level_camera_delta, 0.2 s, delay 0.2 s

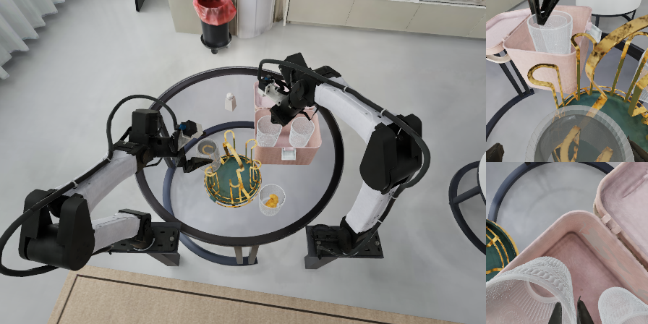R 108 675 534, -33 91 25, 67 4 74, 10. L -109 674 427, 88 40 25, 24 8 -97, 91. Camera 833, 1 87 49, 100 -1 0

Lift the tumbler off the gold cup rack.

R496563480493501496490 L503515496490496501500
